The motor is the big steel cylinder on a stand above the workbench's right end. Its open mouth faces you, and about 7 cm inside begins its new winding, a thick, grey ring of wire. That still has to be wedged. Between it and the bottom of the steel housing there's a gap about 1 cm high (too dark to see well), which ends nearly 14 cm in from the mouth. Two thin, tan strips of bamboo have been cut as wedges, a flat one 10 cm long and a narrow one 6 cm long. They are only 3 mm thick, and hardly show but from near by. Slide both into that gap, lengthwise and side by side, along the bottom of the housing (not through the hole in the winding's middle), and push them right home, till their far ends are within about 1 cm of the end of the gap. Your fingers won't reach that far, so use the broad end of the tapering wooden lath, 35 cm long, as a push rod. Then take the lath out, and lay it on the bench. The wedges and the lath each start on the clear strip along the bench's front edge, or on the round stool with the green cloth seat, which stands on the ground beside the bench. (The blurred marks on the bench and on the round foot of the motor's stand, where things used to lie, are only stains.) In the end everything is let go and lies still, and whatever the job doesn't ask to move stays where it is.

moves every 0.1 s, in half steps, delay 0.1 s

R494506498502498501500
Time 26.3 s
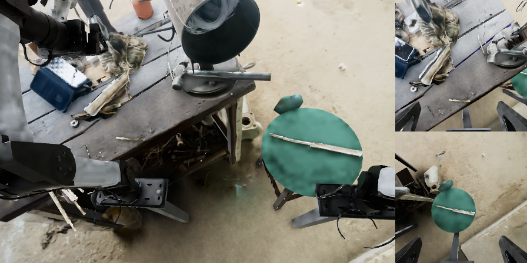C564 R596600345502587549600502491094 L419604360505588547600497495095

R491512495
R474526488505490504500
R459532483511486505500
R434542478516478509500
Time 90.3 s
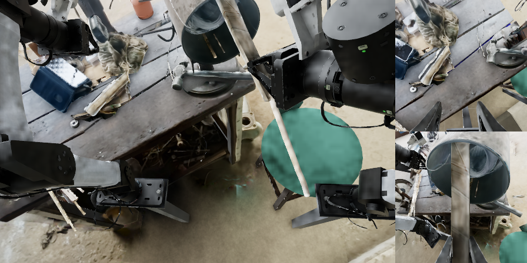C564 R513579316437547562577531556020 L419604360505588546600497494044

R522424509523498515500
R520422510522498517500
R515426511521500519500
R512428510519502520500
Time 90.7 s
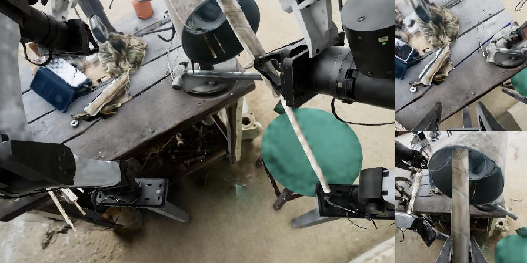C564 R515577316436546562576527559020 L419604360505588546600497494044

R510430509516504522500
R507432511516504522500
R507432511514504521500
R505434510514504521500
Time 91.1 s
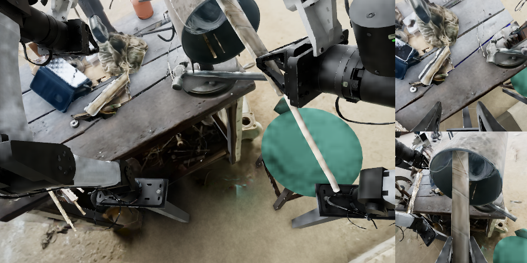C564 R516577316435545562575526560020 L419604360505588546600497494044

R505436510514504521500
R503438509513506521500
R501440511511506520500
R499446510511506520500
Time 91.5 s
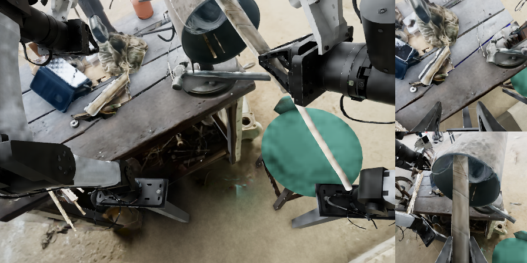C564 R517574316434543562575526561021 L419604360505588546600497494044

R497462510508506515500
R494490506502504507500
R492504506
R492504506
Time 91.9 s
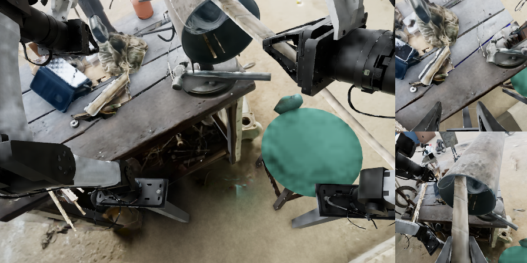C564 R518568317433535565574529561020 L419604360505588546600497494044

R492504506
R492504506
R493502504
R495502503
hold
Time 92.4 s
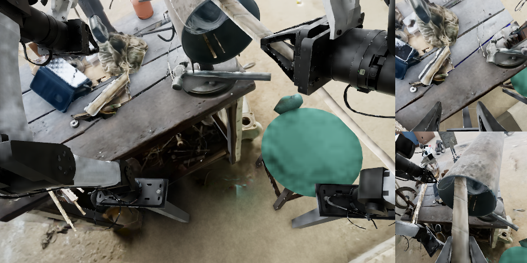C564 R517569317433535565574529560020 L419604360505588546600497494044

hold
hold
hold
R501502498501498498490
hold
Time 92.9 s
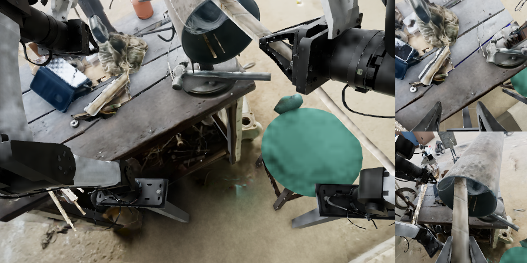C564 R517569317433535566574530560020 L419604360505588546600497494044

R499510498499500498490
R499516496497502495490
R499538491493506488490
R500558487487512479490
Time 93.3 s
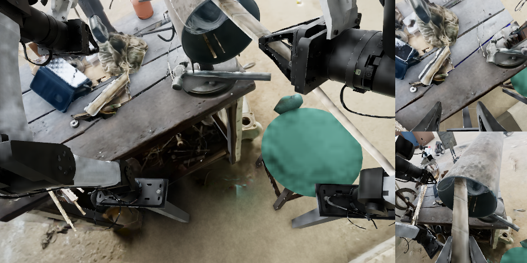C564 R516569318433534566575530559020 L419604360505588546600497494044

R501584484482516469490
R504610480477520458490
R508630473471518450490
R516646469468514440490
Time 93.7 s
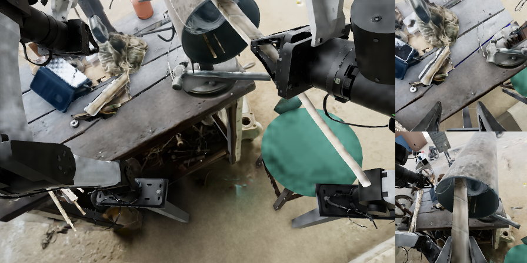C564 R513570317440535572580533551020 L419604360505588546600497494044

R528638471470510441490
R538622472473506444490
R544600474478500449490
R544586474481496452490
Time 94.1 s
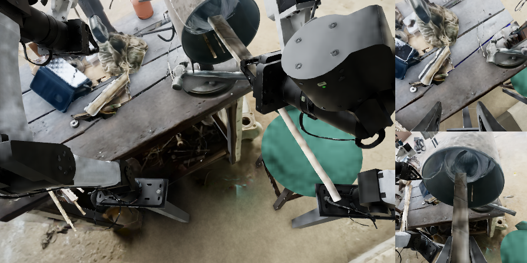C564 R510579316448544573585531542020 L419604360505588546600497494044

R541580475483494453490
R539580474485492454490
R537580474485492454490
R535582473485490454490
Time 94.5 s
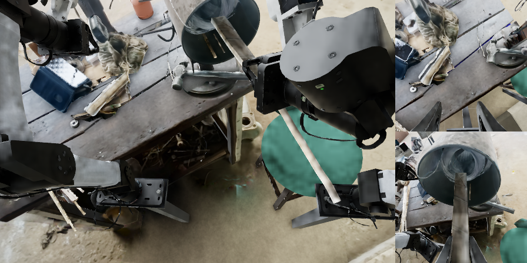C564 R511579316449545573586531540020 L419604360505588546600497494044

R537580476485492454490
R537574480486492456490
R539566483489494461490
R538554486492496466490
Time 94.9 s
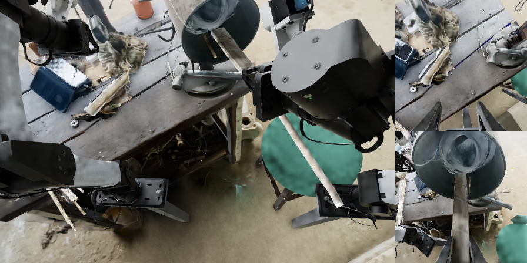C564 R511583315450550571587527542020 L419604360505588546600497494045

R536544490495498469490
R535538494496500474490
R530532497496500478490
R523524499497500482490
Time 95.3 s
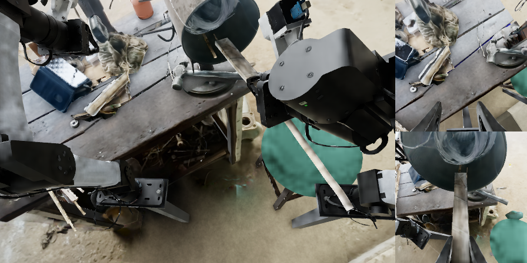C564 R513587313453556569588522542020 L419604360505588546600497494045

R519518499498500487490
R513510500500500492490
R508506502
R503500503
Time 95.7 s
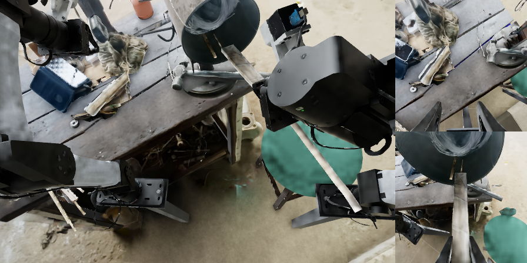C564 R515589313456559568589517542020 L419604360505588546600497494045

R501496502
R499494502
R499494502
R501494502
R499494502
R500494500
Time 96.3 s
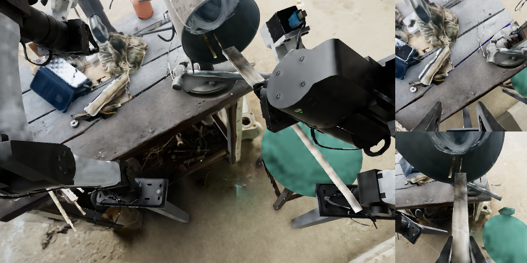C564 R516590313457560568589516543020 L419604360505588546600497494045

R498496501
R498496501
R499496502
R497502503
R497508503499498504490
R495514503
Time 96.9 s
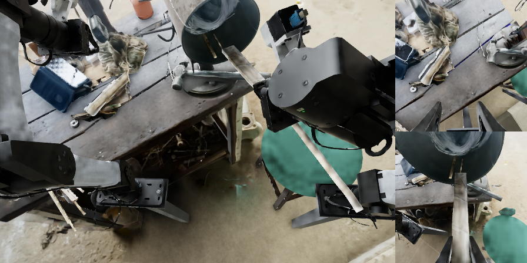C564 R515590313456559568589517543020 L419604360505588546600497494045

R495518503
R493516502498498501490
R494516500496498499490
R494510498
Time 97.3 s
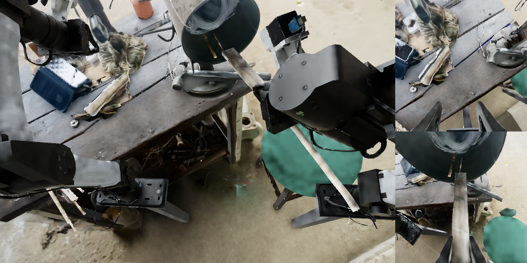C564 R515592313456559568589516544020 L419604360505588546600497494045

R496508499
R493506504
R489508509496502499490
R485508514497504497490
R482508518495504496490
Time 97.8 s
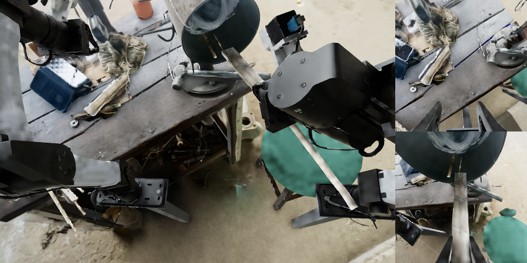C564 R515592314456559568589516543020 L419604360505588546600497494045

R482506519495506496490
R483504520495506496490
R483504520495506496490
R483506520495506494490
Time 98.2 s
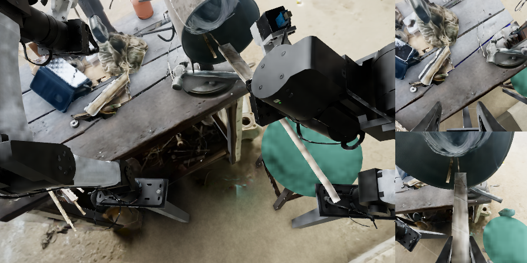C564 R513592317459559569590516540020 L419604360505588546600497494045

R483506520495506494490
R484506518495504496490
R486506519495504496490
R486506519495504496490
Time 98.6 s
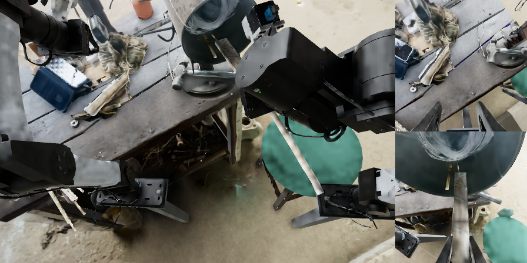C564 R510592321463560571592515536020 L419604360505588546600497494045

R482506519495504494490
R482506519495504494490
R483506520495504494490
R486508519495504496490
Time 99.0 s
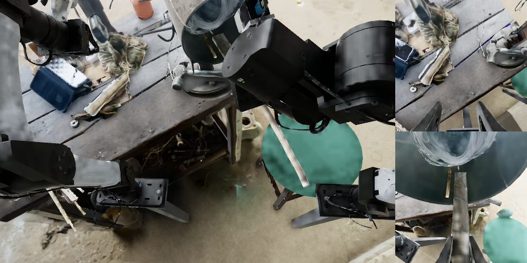C564 R508592324465560572593514533020 L419604360505588546600497494045

R487508517493504496490
R487508515493504496490
R489508509495502496490
R494508505495500496490
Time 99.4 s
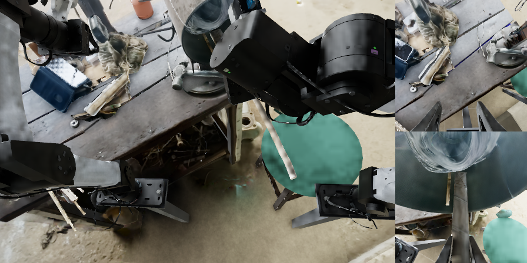C564 R506592327468561573594513531020 L419604360505588546600497494045

R501502498494500498490
R502496494496498501490
R510492480497494503490
R518490468496492505490
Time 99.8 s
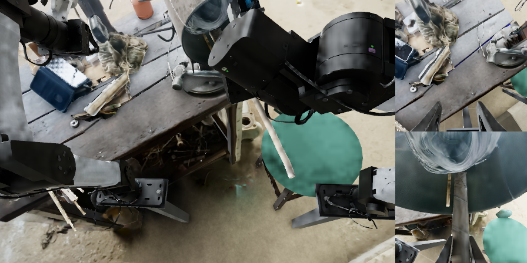C564 R506592327468561573594513531020 L419604360505588546600497494045

R534492450498486508490
R543498434498480508490
R541500433498480508490
R533496441497480510490
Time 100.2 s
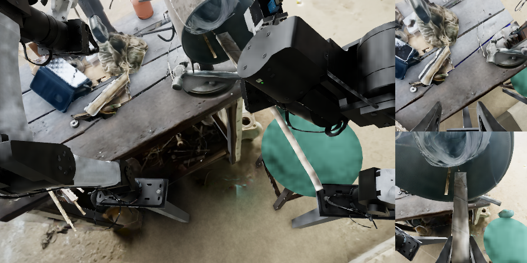C564 R512590320461558571591517537020 L419604360505588546600497494045

R515500458492486512490
R500506473487492515490
R483510480479496527490
R470510481474496538490
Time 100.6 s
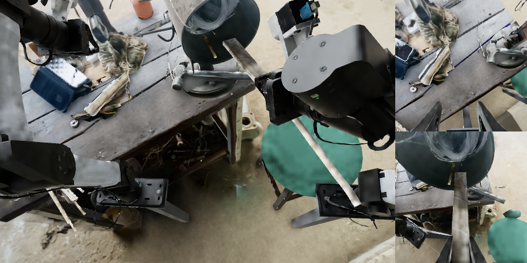C564 R516589315452556568588524542020 L419604360505588546600497494045

R468506480470498543490
R467496484469498547490
R471492487475500541490
R474496490480498532490
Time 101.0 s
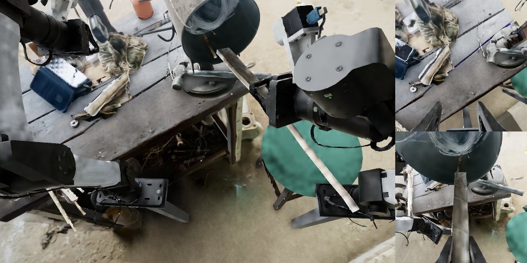C564 R513590312443554561582543539020 L419604360505588546600497494045

R478496489485498521490
R483498493489498515490
R487498496493498510490
R490500497494498506490
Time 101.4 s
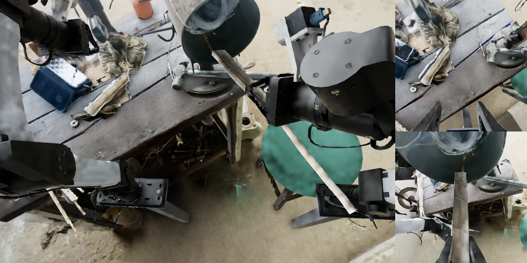C564 R511590311438552558577552536020 L419604360505588546600497494045

R492498498494500506490
R494500498494500505490
R494500498
hold
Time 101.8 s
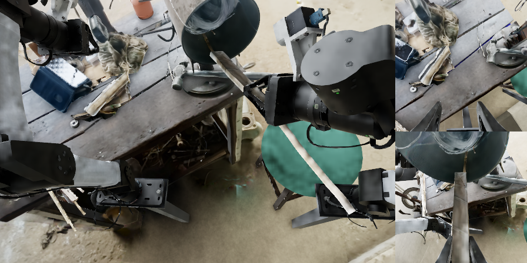C564 R511590311436552557576555535020 L419604360505588546600497494045

hold
hold
hold
R500506500
R502510501502500499490
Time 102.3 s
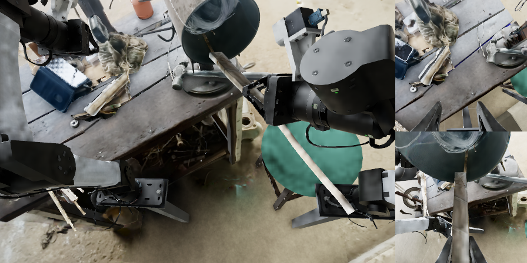C564 R510590311436552556576555535020 L419604360505588546600497494045

R502516501503500497490
R504518501
R504512499503500497490
R504512499
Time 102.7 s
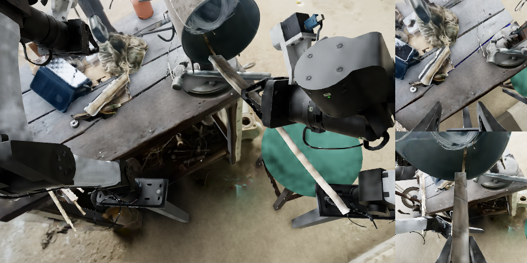C564 R510592311436552557576555535020 L419604360505588546600497494045

R504510499
R506512500502500494490
R503510503500502492490
R500510508500502492490
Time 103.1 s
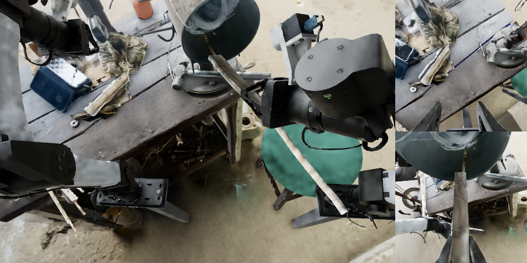C564 R510592311436552557576555535020 L419604360505588546600497494045

R497510516500506492490
R494510519501506490490
R492508520499506489490
R492506520499506489490
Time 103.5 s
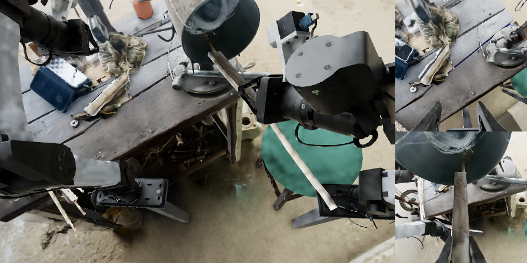C564 R508593314439552559578554533020 L419604360505588546600497494045

R493506517499504491490
R496506513499502491490
R500506506498500493490
R502504501498500493490
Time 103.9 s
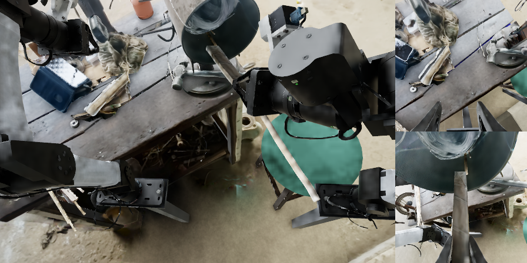C564 R506593317442553561580553530020 L419604360505588546600497494045

R505506497500498494490
R505506497500498494490
R506500494
R509494490501496498490
R512486489
R515478486504494501490
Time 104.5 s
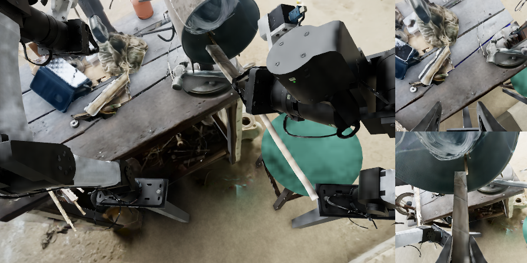C564 R506593318442554561580553529020 L419604360505588546600497494045

R521480492509492492490
R525482499513488485490
R531486507521484473490
R537490515526482464490
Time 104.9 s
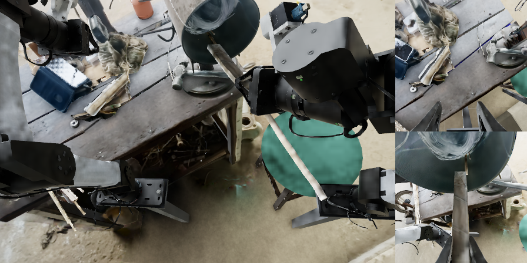C564 R508592317442554561581549533020 L419604360505588546600497494045

R539492516528482463490
R538492514526482462490
R531492509521484471490
R527488506517488478490
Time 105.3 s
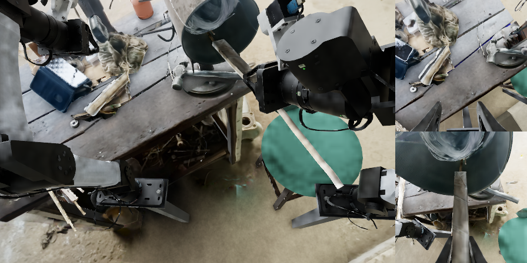C564 R512592320447557563585531544020 L419604360505588546600497494045

R520488502513492485490
R515486498509494492490
R513484500507496496490
R513484500505498497490
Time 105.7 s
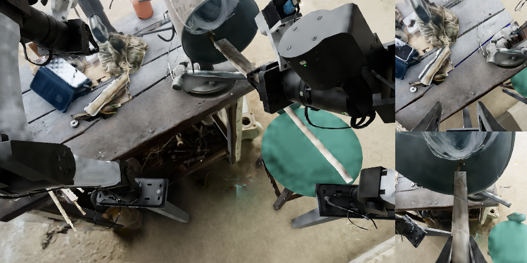C564 R514593321449558563585522548020 L419604360505588546600497494045

R511484499
R511484497
R509488499
R507492498
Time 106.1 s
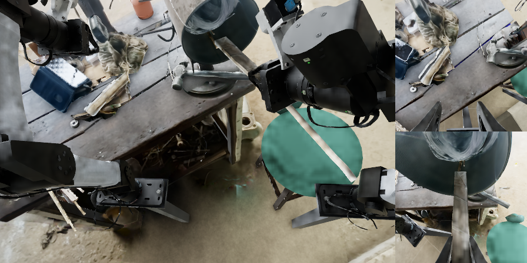C564 R514591321448558563584521549020 L419604360505588546600497494045

R504496499
hold
hold
hold
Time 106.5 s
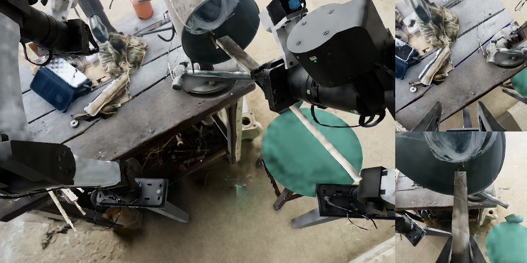C564 R515591321448558563584521550020 L419604360505588546600497494045

R504500495501498502490
R508500488
R520502468502490507490
R531510453503486509490
R536518438503478509490
R533516433503476511490
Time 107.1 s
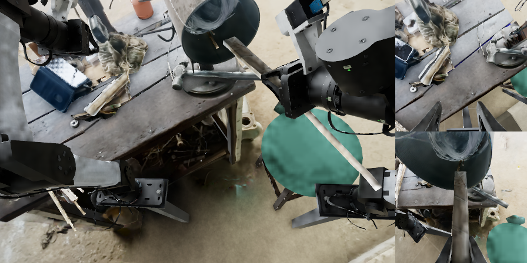C564 R520590316443554562581524553020 L419604360505588546600497494045

R513518443501472502490
R495526455502468494490
R467542465502460486490
R442562465503450478490
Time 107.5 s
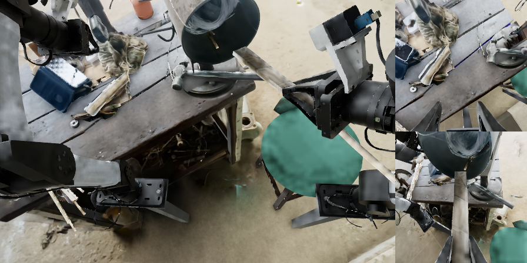C564 R526589308433548557573525564020 L419604360505588546600497494045

R406574473507444477490
R377578484512440481490
R351588496515442486490
R338586505515446492490
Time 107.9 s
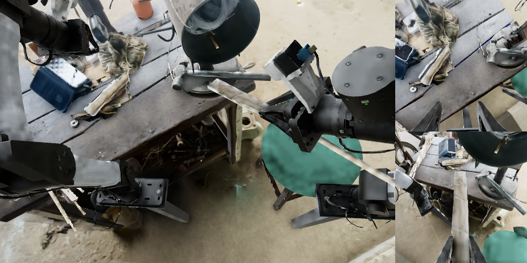C564 R514600306430557543559513580020 L419604360505588546600497494045

R333574512516450501490
R332566518517454507490
R336556523517458512490
R337556528517462513490
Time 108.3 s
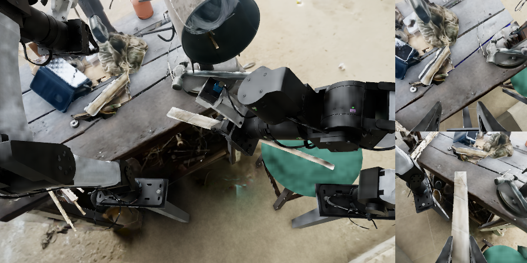C564 R491617310428562531541502591020 L419604360505588546600497494045

R340558531517464513490
R337546534518464516490
R336536538519466520490
R338536538517466520490
